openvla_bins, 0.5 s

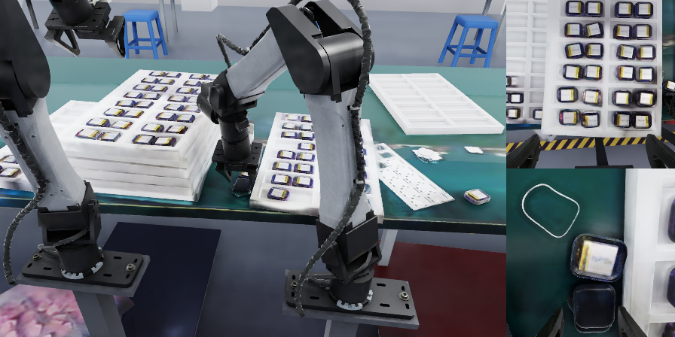R -28 22 877, 6 67 74, 98 10 -17, 49. L -304 -231 748, 7 48 88, 99 8 -13, 93. Camera 523, 0 -83 -56

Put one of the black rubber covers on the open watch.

128 128 128 128 128 128 131 128 128 128 128 128 128 255
